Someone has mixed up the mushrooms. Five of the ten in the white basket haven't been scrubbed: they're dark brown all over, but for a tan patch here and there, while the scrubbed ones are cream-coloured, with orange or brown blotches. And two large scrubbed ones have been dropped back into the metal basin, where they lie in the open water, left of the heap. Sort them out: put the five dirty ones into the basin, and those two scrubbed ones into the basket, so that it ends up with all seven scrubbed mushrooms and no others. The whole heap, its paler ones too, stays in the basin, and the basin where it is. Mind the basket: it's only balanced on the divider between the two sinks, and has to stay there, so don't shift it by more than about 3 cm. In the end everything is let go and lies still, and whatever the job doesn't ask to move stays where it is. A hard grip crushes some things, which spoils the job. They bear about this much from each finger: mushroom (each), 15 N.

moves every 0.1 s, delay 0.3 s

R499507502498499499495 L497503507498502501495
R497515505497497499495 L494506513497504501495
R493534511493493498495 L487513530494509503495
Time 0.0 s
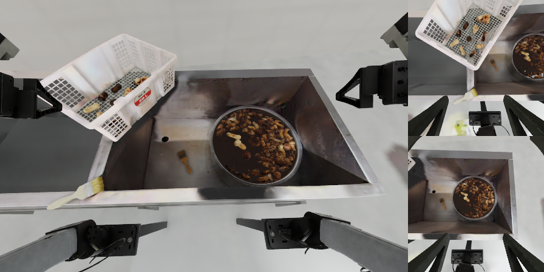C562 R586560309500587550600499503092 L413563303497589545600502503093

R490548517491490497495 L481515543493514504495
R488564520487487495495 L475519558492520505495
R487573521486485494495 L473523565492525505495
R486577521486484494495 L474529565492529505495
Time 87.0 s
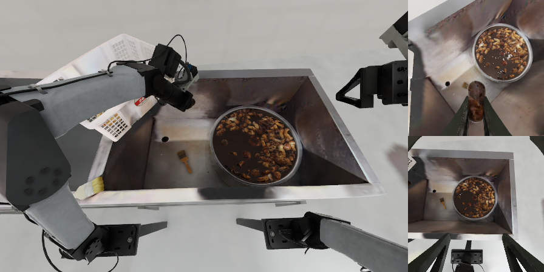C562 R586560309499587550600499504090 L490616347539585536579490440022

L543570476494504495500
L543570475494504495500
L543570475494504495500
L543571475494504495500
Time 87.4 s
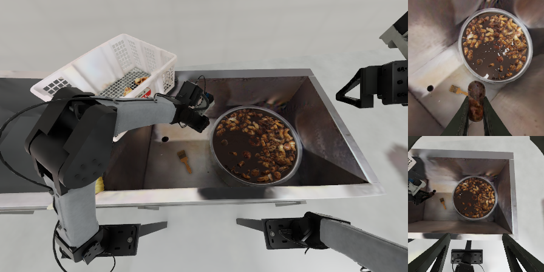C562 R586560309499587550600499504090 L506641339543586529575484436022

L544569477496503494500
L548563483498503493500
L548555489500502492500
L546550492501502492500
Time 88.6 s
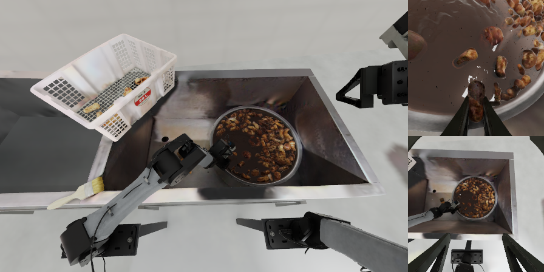C562 R586560309499587550600499504090 L537705319554583516566470431022

L509494509502500498518
L509494509503500497518
L508495508502500497509
L507495507502500498500
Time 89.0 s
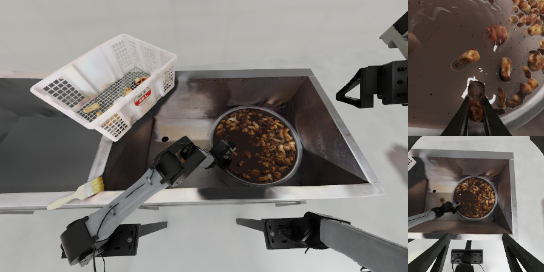C562 R586560309499587550600499504090 L539708320554582516566470431026

L506495506
L503497504
L501499502
hold
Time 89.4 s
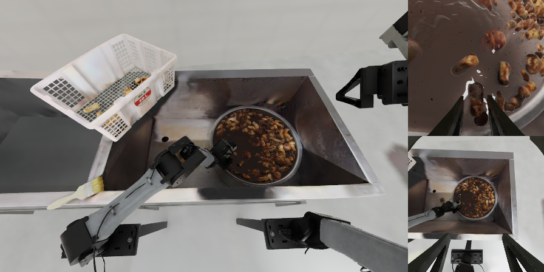C562 R586560309499587550600499504090 L540707321555582517566470431039

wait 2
L498496501
L497491501
L493478500
L489465499
L487441507503501499505
L489419518506502497505
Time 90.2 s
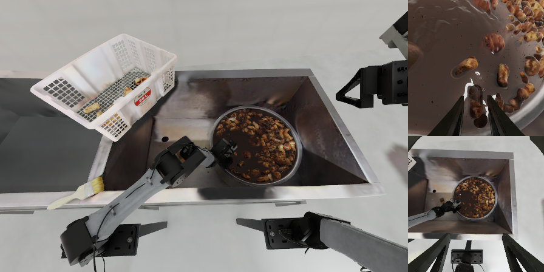C562 R586560309499587550600499504090 L540707321555582517566470431039

L481405529508503497508
L470402534509504498506
L461405533510505500508
L457409529510506501505
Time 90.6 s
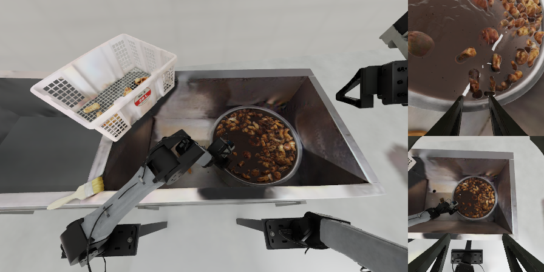C562 R586560309499587550600499504090 L534696318553584515566471431045

L456412526511507501507
L456412525512507501505
L455411525513507501508
L454411524514507501506
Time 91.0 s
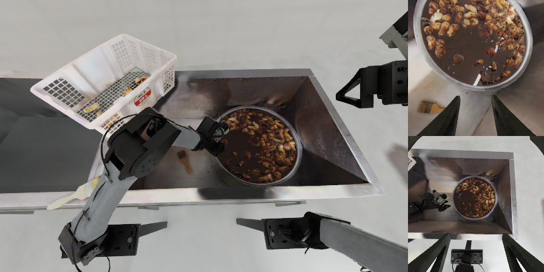C562 R586560309499587550600499504090 L521669329552583519566476428055

L454412524515507500500
L453414522515507500500
L452415521515507500500
L453413522516506500500
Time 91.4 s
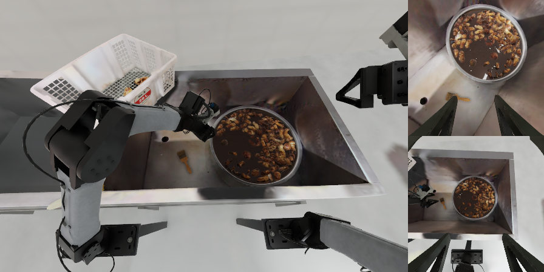C562 R586560309499587550600499504090 L507643337550583525564485424063

L454407527518505499500
L453404529519504498500
L449407529518502497500
L445411528517501496500
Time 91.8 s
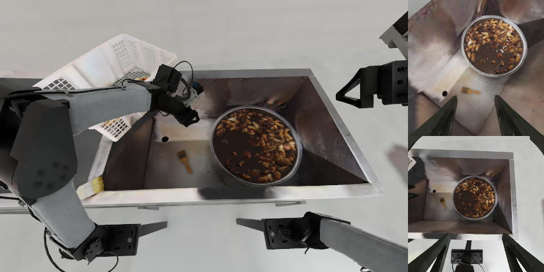C562 R586560309499587550600499504090 L490622344549582531562492422063

L440419528513498494500
L437424528511495492500
L432438530506491488500
L429455531501488484500
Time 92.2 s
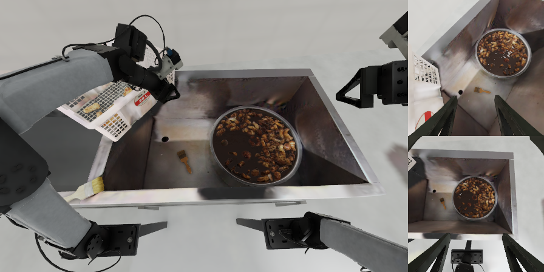C562 R586560309499587550600499504090 L472598354549577541564500423063

L427487530493486480500
L427509528487484477500
L436531520485488480500
L445544515487491483500
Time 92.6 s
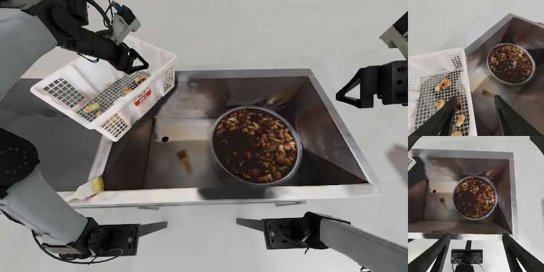C562 R586560309499587550600499504090 L448579366550569553574497433063

L465559504490501493500
L481570497493509501500
L492568492497515507500
L499565488499518510500
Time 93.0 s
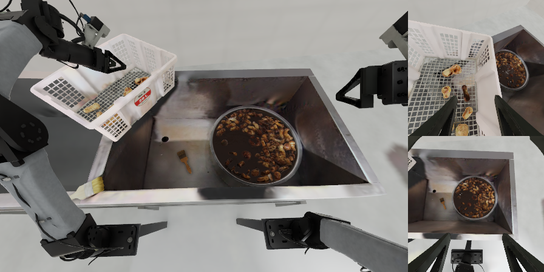C562 R586560309499587550600499504090 L424593373554568550581474448063

L499553487500515509500
L499542489501512508500
L500525491501508505500
L500514493500506503500
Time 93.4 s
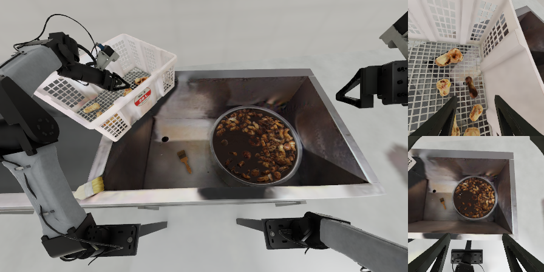C562 R586560309499587550600499504090 L421614372555574539577474442063

L501509494499504501500
L502508494499503501500
L501505495
L501503495
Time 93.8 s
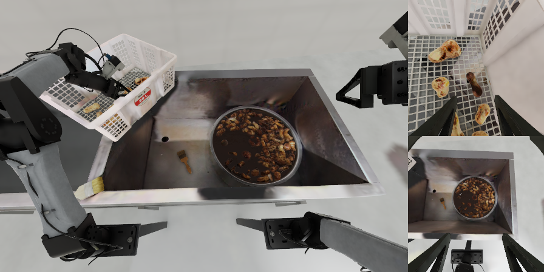C562 R586560309499587550600499504090 L420621371554576536574478436063

L501502495
L502502496
L501500497
L501499498
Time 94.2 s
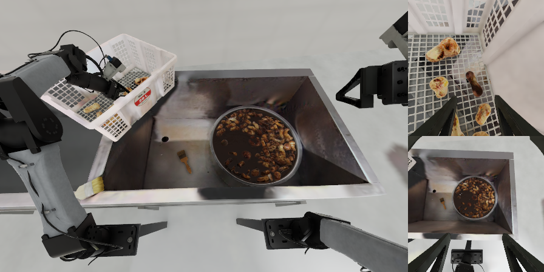C562 R586560309499587550600499504090 L420622370554576535573479435063

L501498499
L501497499
L500496500
L500496500
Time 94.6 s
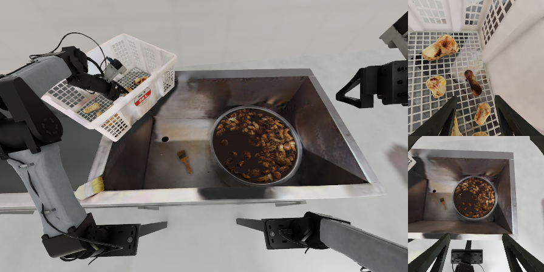C562 R586560309499587550600499504090 L420623370554577534572478434063

L500495501
L500495501
L501498502503500500500
L502500502504501500500
L505508504507502500500
L508511506510503500500
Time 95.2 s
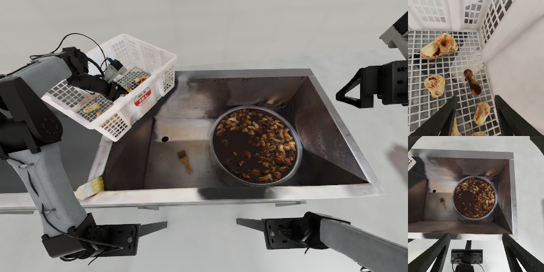C562 R586560309499587550600499504090 L420624369554577534572478434063

L512515506508503499495
L514517506506502498495
L513514507504502498495
L512517505
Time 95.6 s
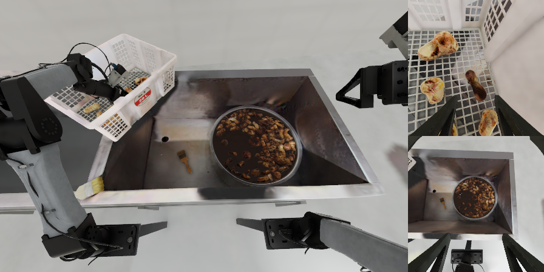C562 R586560309499587550600499504090 L421630371554575538572483432063

L509516504
L507519502497499497500
L505520499496499497500
L503520498496499497500
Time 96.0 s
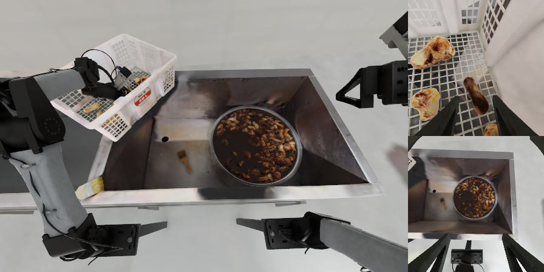C562 R586560309499587550600499504090 L425632373554573542570489429057

L502518499496499497500
L502517498496499497500
L502517498496499497500
L502516498497499497495
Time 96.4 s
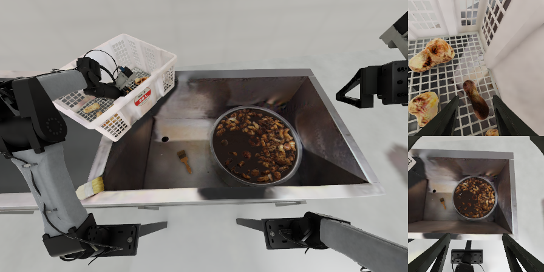C562 R586560309499587550600499504090 L426633374554573542570489429057

L502513499497499498495
L501508499498499498495
L501502500499499499495
L501500500500500499495
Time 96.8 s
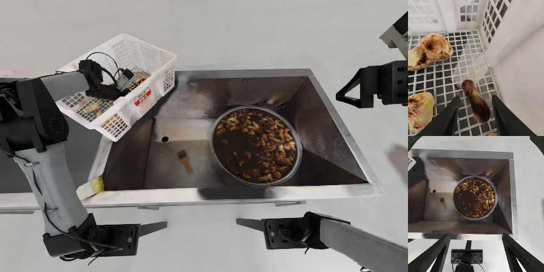C562 R586560309499587550600499504090 L426636374555573541570487430054

L500499500500500500495
L500500500501500500495
L500500500501500500495
L500500499500500500495
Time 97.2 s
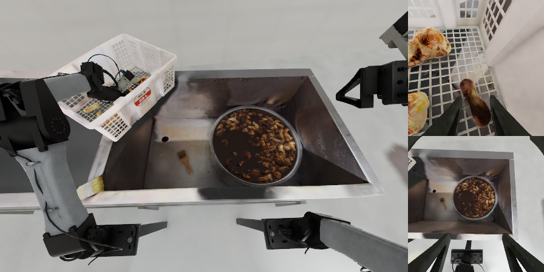C562 R586560309499587550600499504090 L426637373556573540570485431047

L500498500500500500495
L500498500500500500495
L499498500500500500495
L499498500500500500495
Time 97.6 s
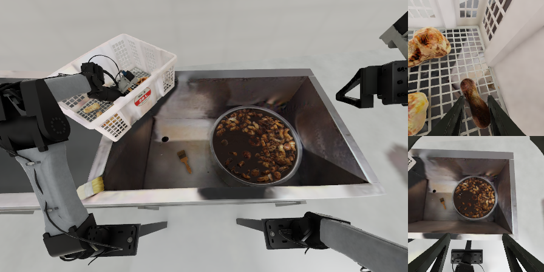C562 R586560309499587550600499504090 L426638373556573540570485430040

L499498500500500500495
L499498501500500501495
L499498501500500501495
L499498502501500501495
